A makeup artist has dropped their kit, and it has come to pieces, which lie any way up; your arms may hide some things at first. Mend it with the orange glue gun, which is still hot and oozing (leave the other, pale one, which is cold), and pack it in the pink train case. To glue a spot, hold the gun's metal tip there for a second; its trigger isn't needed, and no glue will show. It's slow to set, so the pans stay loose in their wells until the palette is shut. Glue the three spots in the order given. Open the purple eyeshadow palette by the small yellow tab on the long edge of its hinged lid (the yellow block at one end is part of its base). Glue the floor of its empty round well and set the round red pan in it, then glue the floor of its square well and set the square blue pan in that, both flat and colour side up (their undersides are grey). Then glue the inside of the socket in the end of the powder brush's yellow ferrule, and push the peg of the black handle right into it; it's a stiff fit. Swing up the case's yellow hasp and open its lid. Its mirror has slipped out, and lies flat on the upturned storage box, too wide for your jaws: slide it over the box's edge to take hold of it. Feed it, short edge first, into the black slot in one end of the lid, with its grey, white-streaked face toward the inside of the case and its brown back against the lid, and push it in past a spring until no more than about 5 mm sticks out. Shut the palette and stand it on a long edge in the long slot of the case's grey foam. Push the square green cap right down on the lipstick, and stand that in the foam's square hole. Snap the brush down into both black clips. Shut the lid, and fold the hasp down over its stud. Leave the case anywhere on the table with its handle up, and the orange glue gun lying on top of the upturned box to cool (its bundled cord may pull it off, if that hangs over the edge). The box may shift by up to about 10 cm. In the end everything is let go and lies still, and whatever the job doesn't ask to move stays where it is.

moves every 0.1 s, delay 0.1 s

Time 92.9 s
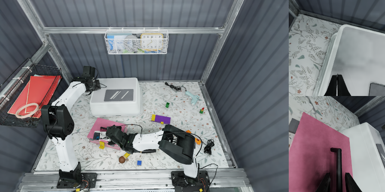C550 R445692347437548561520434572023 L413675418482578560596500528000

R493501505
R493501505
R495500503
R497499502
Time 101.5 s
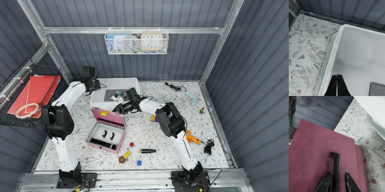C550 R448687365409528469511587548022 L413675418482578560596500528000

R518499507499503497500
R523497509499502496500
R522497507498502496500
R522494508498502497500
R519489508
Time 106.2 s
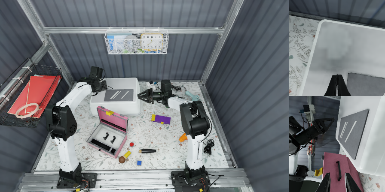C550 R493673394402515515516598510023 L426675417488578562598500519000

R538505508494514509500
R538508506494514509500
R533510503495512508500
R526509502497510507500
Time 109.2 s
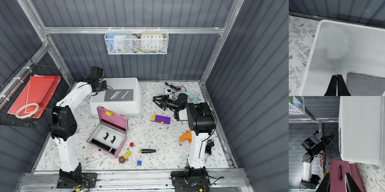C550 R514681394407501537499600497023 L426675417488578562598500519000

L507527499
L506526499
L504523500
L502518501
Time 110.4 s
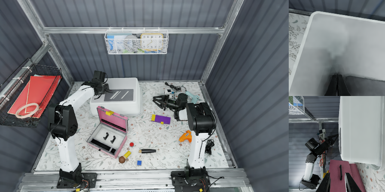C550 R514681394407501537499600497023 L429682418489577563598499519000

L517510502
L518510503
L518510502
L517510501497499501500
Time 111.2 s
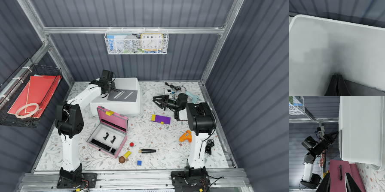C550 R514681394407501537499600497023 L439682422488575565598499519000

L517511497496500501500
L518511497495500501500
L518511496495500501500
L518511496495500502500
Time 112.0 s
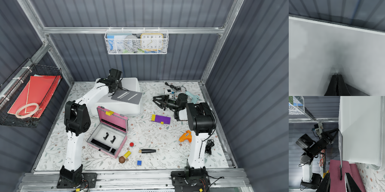C550 R514681394407501537499600497023 L451682424488575565598498520000

L517513493495500502500
L517514493495500502500
L516514493494500502500
L516514493494500502500
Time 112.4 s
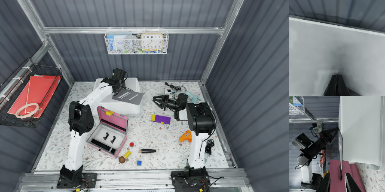C550 R514681394407501537499600496023 L456681425489575565598498519000

L516514493494500502500
L509513492495499502500
L503512492495499502500
L498511492495499503500
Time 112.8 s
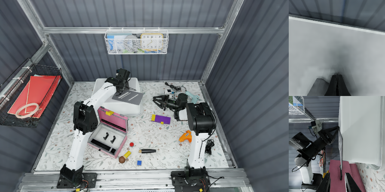C550 R514681394407501537499600496023 L461682425489575565598498519000

L498511493495499503500
L498506493495499503500
L498500493496499503500
L497486490496500503500
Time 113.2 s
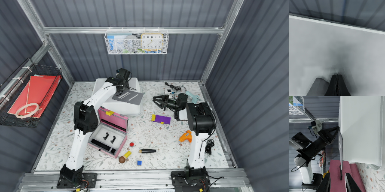C550 R514681394407501537499600496023 L461682424489576564598498520000

L495472487497500502500
L496474490
L496483492
L496495493
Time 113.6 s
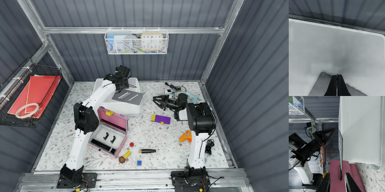C550 R514681394407501537499600496023 L460676422488577562598499519000

L497497495
L498495497
L499495498
L499494499
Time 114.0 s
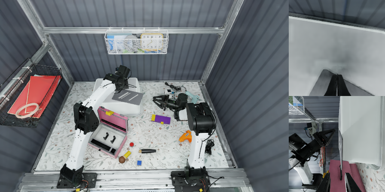C550 R514681394407501537499600496023 L460677421488578561598501519000

L499494499
L499494500
L499494500
L499494500
L499494500
L499495500
R495502504500496499500 L489485495502502498524
R489504508500491499500 L479476489502505497524
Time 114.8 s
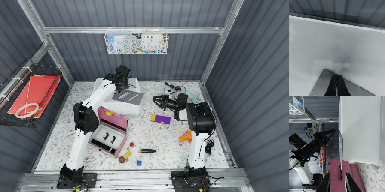C550 R514681395407501537499600496023 L459677420487579560598501519008

R485504513500488498500 L472468486503508495516
R483504512502486499500 L471462487505510493500
R480504507502484499500 L471466487506511492500
R479505504501483499500 L475475485505512493500
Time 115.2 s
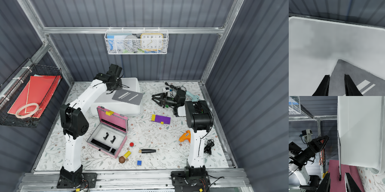C550 R512683400404502528500600495023 L449666413493578563599497514024

R479505503501482499500 L480481482505514494500
R481503503501482500500 L482482480505514494500
R481503502502482500500 L482482479506514494500
R482504500501482501500 L483481477507514494500
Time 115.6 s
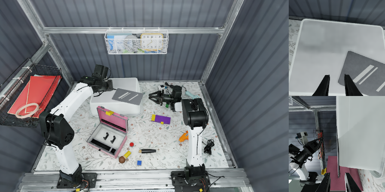C550 R507684403401502513501600495023 L440660403502576565600493505024

R482504498501482501500 L484483474508515495500
R483504497501482502500 L485486473508515496500
R488502496501487501500 L488490471509515496500
R492501494501491501500 L490492470510515497500
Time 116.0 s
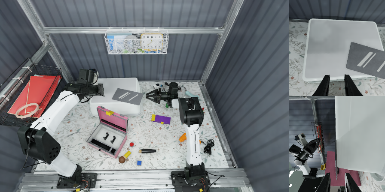C550 R502686404400501499501600495023 L432655392511571569599490495024

R496499494501494501500 L491495469511516497500
R496498496502496501500 L493497469512516498500
R496497497502496501500 L495499469513516498500
R496497498502497501500 L497501469513516499500
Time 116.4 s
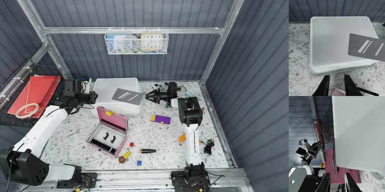C550 R502686403400501497501600495023 L427655378519565573598489484024

R497498498502497500500 L499505469514516499500
R498498499 L501508470514516500500
L503511470515516501500
L505517474514516501500
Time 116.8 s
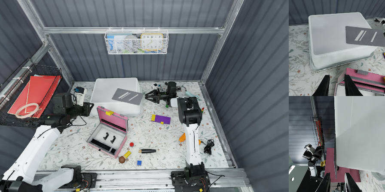C550 R502686403400500494500600496023 L424659365526557578596492473024

L505522478514515501500
L506523482513514501500
R500497500 L507514490511511501500
R500496500 L508510498509509500500
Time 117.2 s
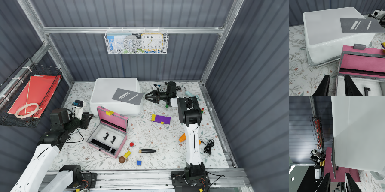C550 R502687402400501494501600495023 L424669355532551580593497465024

R500495501 L507509504508507500500
R500495501 L505514504506506500500
R500495501 L504513504505505499500
R500496500 L503507504505505499500
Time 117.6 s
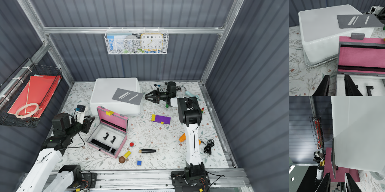C550 R502687403400501494501600495023 L425674355534549580592498462024

R500496500 L503504504505504499500
R500496500 L504504504505504499500
R500496500 L504505503504504499500
R500496500 L504506503503504499500
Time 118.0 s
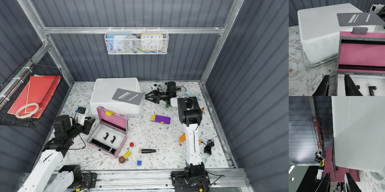C550 R502687403400501494501600495023 L425677355534548581592499462024

R500497500 L504505503503505499500
R500497500 L504503503503505499500
R500497500 L504502503503504499500
L504501503502504499500
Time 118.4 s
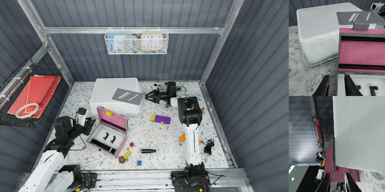C550 R502686403400501494501600496023 L425678355535547581592500461024

L504501502502504499500
L504500502502504499500
L504500502502504499500
L503501502501503499500
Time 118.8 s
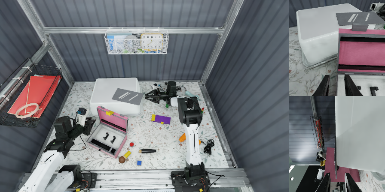C550 R502685403400501494501600496023 L425678355536546581592500460024

L502500501
hold
hold
hold
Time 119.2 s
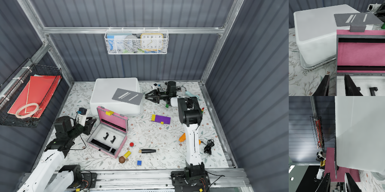C550 R502685403400501494501600496023 L426678356538545581591499458024

hold
R492500499
R486499499
R484499499
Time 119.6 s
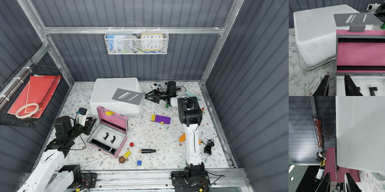C550 R499684402400500493501600497023 L426678356538545581591499458024

R485501500
R488504501
R491505503
R491506503498502500500
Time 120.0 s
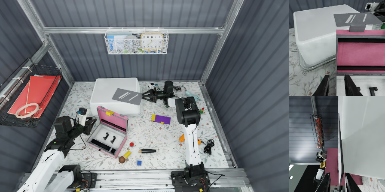C550 R495683401400500493500600498023 L426678356538545581591499458024

R491507503497502500500
R491509503497502500500
R493511503497502500500
R494512503497502499500
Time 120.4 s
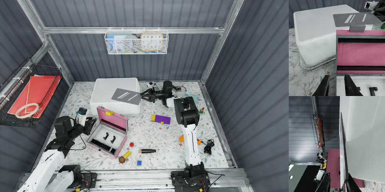C550 R493681401400500492500600499023 L426678356538545581591499458024

R495514503497501499500
R497515503497501499500
R498514503
R499514504
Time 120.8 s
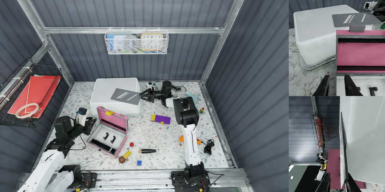C550 R492681401400500492500600498023 L426678356538545581591499458024

R499513504
R499514504
R499513504
R499512503
R499507501
R500503500
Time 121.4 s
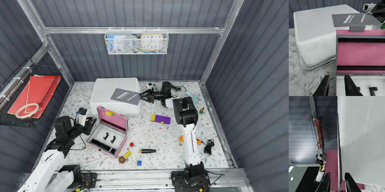C550 R492684402400500493501600497023 L426678356538545581591499458024

hold
hold
hold
R500501500500500500478
R500501500500500500478
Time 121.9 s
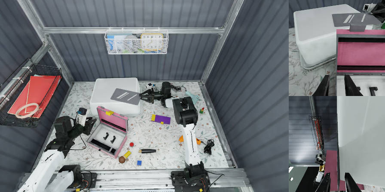C550 R491684402400500493501600497008 L426678356538545581591499458024

R500501500500500500492
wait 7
R500493500 L503504507
R500485500 L506508515
R502471499501501500498 L508510519
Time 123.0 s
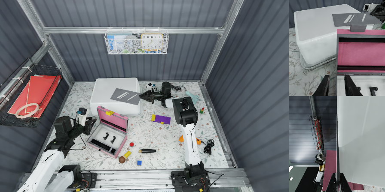C550 R491684402400500493501600497003 L425678357537546581591500459024

R505456498502502500498 L510510519
R507443496504503500498 L509505518504500500500
R506446496507502500498 L507496514506500500500
R514444490515504500498 L505495513506500500500
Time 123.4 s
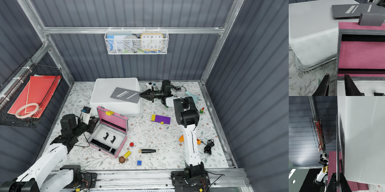C550 R492678402400501495502600494003 L428684361537548579591499458024

R521448485520506499498 L506497512505500499500
R521456484520507499498 L506499510503500499500
R526455481523508498498 L506500508
R528457478526508497498 L506498507
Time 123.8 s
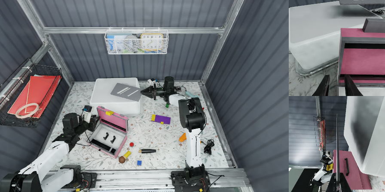C550 R496668398400504501504600507003 L428684364536547580591499459024

R523464479522507497498 L506498506
R524465474524506496498 L505498506
R525468470526506494498 L505497505
R522474472522505495498 L505497505
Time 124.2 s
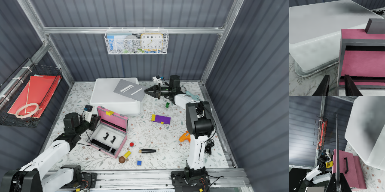C550 R502661392401508509509597523003 L429685365536547581591500459024

R523474468524505494498 L505497504
R524477464525505493498 L504497503
R521482466521504493498 L504496503
R521483463522503492498 L505496503
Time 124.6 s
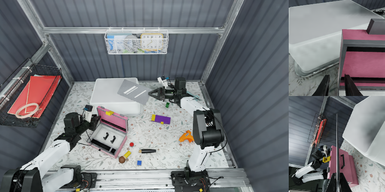C550 R508657383402512516518590539003 L429685365536546581591500459024

R521486461524502491498 L504497502
R519491462520502492498 L502498502
R519493459521501491498 L500498502
R518495457522501490498
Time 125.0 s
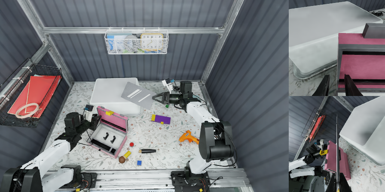C550 R513656374404518522527580553003 L430684365537545581591500459024

R517498458520500491498
R516500456520499490498
R515503456520499490498
R514507456519498490498
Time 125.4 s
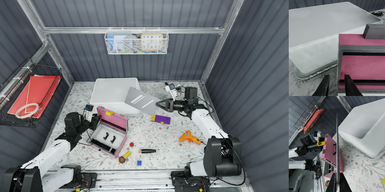C550 R518658363407524527536567565003 L430684366537545581591500459024

R513509454519497490498
R512511454519497489498
R512513454518497489498
R510516454517496489498
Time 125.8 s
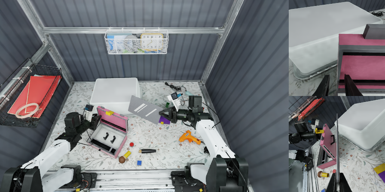C550 R522662350410531530543551574003 L430684366537545581591500459024

R509518455517495489498
R508522454516494489498
R507523456515494490498
R505521461513493491498
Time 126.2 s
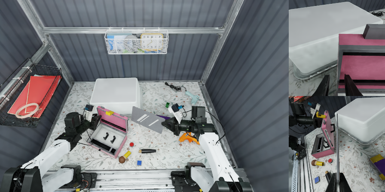C550 R525668338413537533546534582003 L430684366537545581591500459024

R503518467511494493498
R502515472509494494498
R501512476508495496498
R501508480506496498498
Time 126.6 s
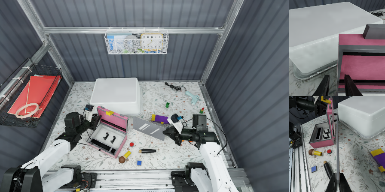C550 R526674331415542532544522587003 L430684366537545581591500459024

R497505487504497499498
R493502492503498501498
R490501495503498502498
R489499497502499502498
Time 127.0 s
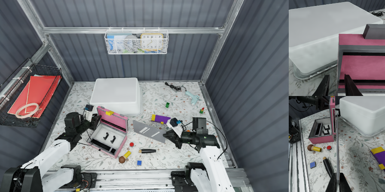C550 R526676328416544532543518588003 L430684366537545581591500459024

R490497500502500503498
R491496501502500503498
R494496500502500503498
R496496499502500503498
